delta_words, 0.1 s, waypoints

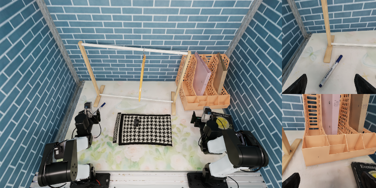R 398 757 485, 19 18 97, 98 -9 -17, 92. L -300 749 497, -8 27 96, 99 8 6, 75. Camera 881, 1 76 65, 100 -1 0

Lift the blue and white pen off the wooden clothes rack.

L left 5 down 25 away 5 tipnear 16 cw 11 tipleft 2 close 12
